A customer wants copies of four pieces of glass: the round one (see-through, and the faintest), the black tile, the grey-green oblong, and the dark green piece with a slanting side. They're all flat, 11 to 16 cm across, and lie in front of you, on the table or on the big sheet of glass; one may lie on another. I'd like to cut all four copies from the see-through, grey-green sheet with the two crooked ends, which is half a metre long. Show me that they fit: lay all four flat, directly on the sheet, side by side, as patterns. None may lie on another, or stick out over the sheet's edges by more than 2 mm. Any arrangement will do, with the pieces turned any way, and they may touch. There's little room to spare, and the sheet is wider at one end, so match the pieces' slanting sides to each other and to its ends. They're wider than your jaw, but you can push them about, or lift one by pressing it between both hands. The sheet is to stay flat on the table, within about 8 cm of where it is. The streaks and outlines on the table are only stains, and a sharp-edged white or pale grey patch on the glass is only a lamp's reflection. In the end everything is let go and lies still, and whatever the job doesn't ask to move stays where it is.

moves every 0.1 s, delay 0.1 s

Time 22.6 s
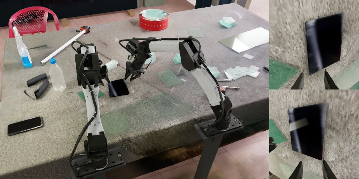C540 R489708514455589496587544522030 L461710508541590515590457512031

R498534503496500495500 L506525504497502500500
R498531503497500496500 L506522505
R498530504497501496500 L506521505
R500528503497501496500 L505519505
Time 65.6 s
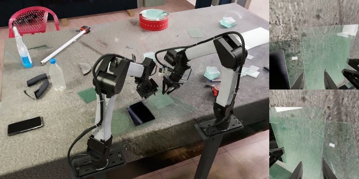C540 R541712486462592488580539545030 L523712480533590528582458539031

R489482450493503513500 L530473462504513488500
R487493463492502511500 L526487474502510490500
R486504473490500509500 L522501483499508492500
R485507481491499509500 L520504489499507492500
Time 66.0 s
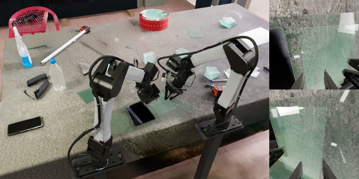C540 R543712477462592490583539541030 L525713472534590527584458535031

R486508482491498509500 L520505490499507492500
R487506482492498509500 L519503490499507492500
R488504482492498509500 L519502490500507492500
R488503482493498509500 L519500490500506492500
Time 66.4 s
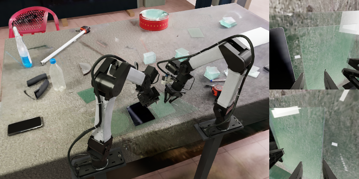C540 R542717477462592490583539539030 L525717472533591526584459535031

R488502482493497509500 L518499490499506492500
R488498483493497509500 L518496491499506492500
R488495483493497509500 L517494491499506492500
R492496486494499507500 L511497491499505494500
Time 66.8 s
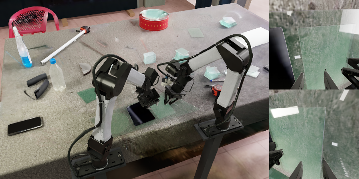C540 R543720477462592490584539539030 L525719472533591526584459535031

R497499489494500505500 L505501491498503496500
R501501492495502503500 L498503492497501497500
R506503495495504502500 L492506492496500499500
R506503496495504501500 L491506493496500499500
R506503495495504501500 L491506492496500499500
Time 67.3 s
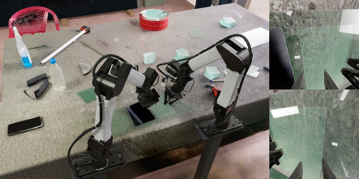C540 R543720477462592489584539539030 L525719472533590527584459534031

R502491500498504504500 L494492496499500498500
R497479505501504506500 L497478501501500496500
R498472505501504506500 L496469502502499496500
R498465507501504506500 L496459504503499495500
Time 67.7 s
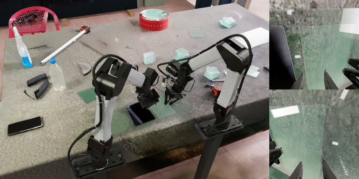C540 R543719476462592489584539538030 L524719471533591525584460535031

R499470506500503505500 L496462504503500495500
R500478504499502504500 L494472501501501496500
R502484502499501504500 L491483496499502497500
R502484502499500503500 L490486494498502498500
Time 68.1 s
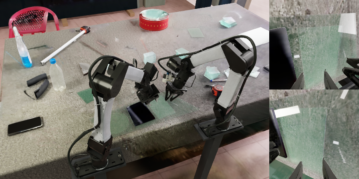C540 R544713477462592488584539536030 L524713471534591526584459536031

R502484502499500503500 L490485495499503497500
R499485503500500504500 L493484497500503497500
R499488503500500505500 L496483499501503496500
R499490502500501505500 L498484499502502497500
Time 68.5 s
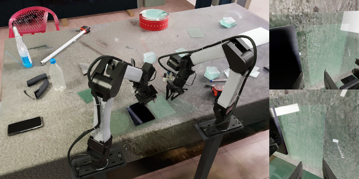C540 R544711477464592486584539537030 L521713470533592522584461536031

R499491502500501504500 L498484500502502497500
R499491502501501504500 L498484500502501497500
R499491502501501504500 L498484501502501497500
R499491502501501504500 L499487501502501497500
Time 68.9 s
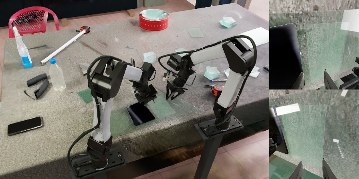C540 R544711477463592485584540536030 L521711470534591522584460536031

R500494501 L499493501
R500497500 L499498499
hold
hold
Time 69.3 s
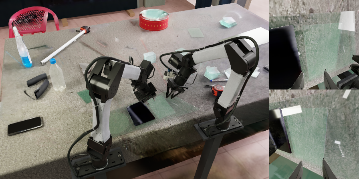C540 R544709477460591486583542536030 L521709470536590523584458535031

hold
hold
R493501504 L485500503501501501532
R485500508 L470501506501502502532
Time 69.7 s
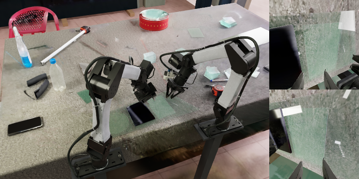C540 R544709477460590487583543536030 L521709470536590522584458534039

R478500512500499500500 L460501507502503503515
R475503513 L458505504501505503500
R474505511500499500500 L458508501500506504500
R473505511 L458511499500507504500
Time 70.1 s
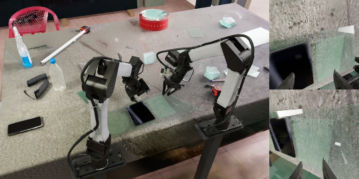C540 R539707482459590487582543538030 L508706475535590526584458534062

R473504511 L459511499500507504500
R473505511499500500500 L459511498500508504500
R473505511 L460510498500508504500
R473506510 L461510500500508503500
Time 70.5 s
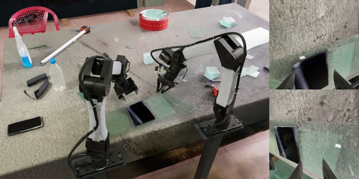C540 R531707486457590488581544539030 L493707478532591526587461531062

R472505509500500500500 L461509501500508503500
R472506509 L462509504500508503500
R473506509 L463508508501508503500
R472507510 L463510510501508503500
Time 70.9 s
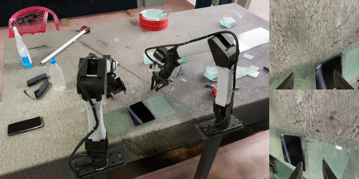C540 R524706490456589488580545540030 L478707480530592526589463527062

R473508509500501499500 L462513508499508503500
R474509508 L462513508499508503500
R475510508500500498500 L462513509499508502500
R475510509 L463513509500507502500
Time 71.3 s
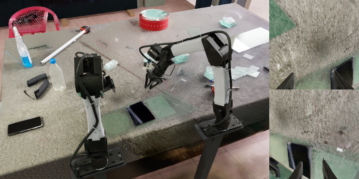C540 R516706494454588489578546541030 L464707483528592526591466523062

R476510508 L463513510500507502500
R476511507499501497500 L463513509499507502500
R476511506 L463513510499507502500
R476512506499501497500 L462514510500507502500
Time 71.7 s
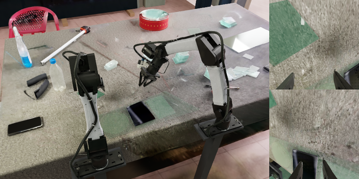C540 R508705498453588489577547543030 L450707487526593527593468519062

R476512506499500497500 L462515510500507502500
R476513507 L463515510499507502500
R476513506500501497500 L463516510499507501500
R476514505 L465516510499507501500
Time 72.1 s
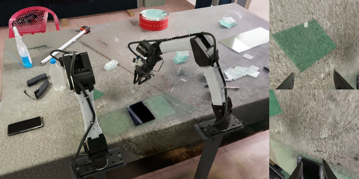C540 R501704502452587489576548544030 L435707491524593528595471515062

R479514503500501497500 L468516509499506501500
R483515503500501497500 L477516507499505500500
R490516500499501496500 L489522507499504500500
R495516498499501495500 L499527507498503499500
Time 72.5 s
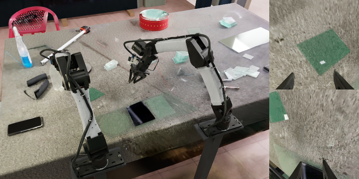C540 R495704504451586490575548545030 L424708494522593529596474511062

R496516497499501495500 L503529506497502498500
R496515497499501496500 L504528507497502498500
R496516497499501496500 L504525508498501498500
R497516497499501496500 L504523508
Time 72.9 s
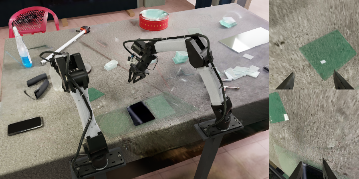C540 R494704504451587489575548545030 L423712495523593528596474510062

R498514497499501496500 L504521506
R499508499 L505521505497501498500
L505522506497501498500
L505521506498501498500
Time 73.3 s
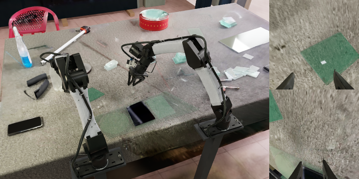C540 R494708503454588488577546544030 L423714497523593528596474510062

L506521505498501498500
L507520505498501498500
L507519503497501498500
L508518503497501498500
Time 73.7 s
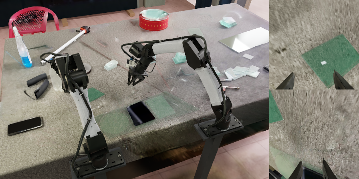C540 R494708503454588489578546543030 L422715498523593528596474510062

L507517503497501498500
L508517503498501498500
L508517502497501498500
L508515500497501498500
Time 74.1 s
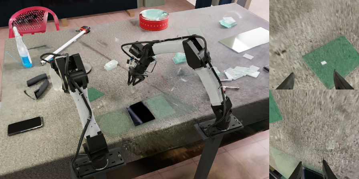C540 R494708503454588489578546543030 L422717498523593528596474509062

L506510500
L503504500
hold
hold
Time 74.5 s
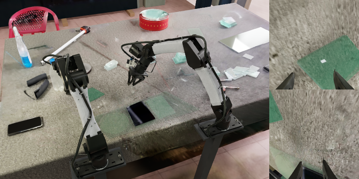C540 R494708503454588489578546543030 L424720498524594526596473509062

hold
L507500499499501499500
L514501499498502499500
L520501500498504499500
L523501499497505498500
L526500498497506498500
L529500499497507498500
